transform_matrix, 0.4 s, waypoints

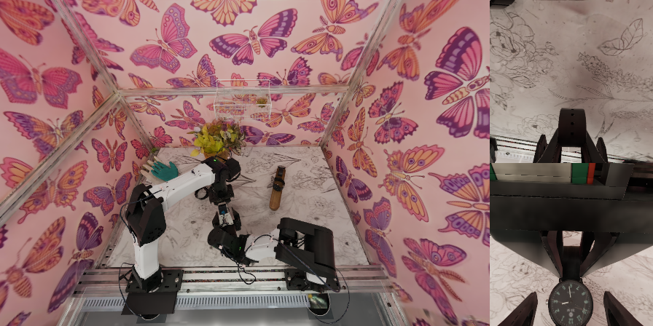R 238 41 100, 91 24 -33, 26 -97 3, 67. L 274 51 115, -8 -1 -100, 27 -96 -1, 20. Camera -53 -51 798, 64 0 -77, -1 -100 -1
right matrix: 0.312 0.260 0.914 0.238 0.111 -0.965 0.237 0.041 0.944 0.028 -0.330 0.100; gripper: 0.067
left matrix: 0.960 0.268 -0.077 0.274 0.268 -0.963 -0.007 0.051 -0.076 -0.014 -0.997 0.115; gripper: 0.020

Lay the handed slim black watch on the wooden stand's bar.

right matrix: 0.314 0.261 0.913 0.241 0.102 -0.965 0.241 0.041 0.944 0.017 -0.330 0.098; gripper: 0.066
left matrix: 0.960 0.269 -0.075 0.275 0.269 -0.963 -0.007 0.049 -0.074 -0.014 -0.997 0.115; gripper: 0.000
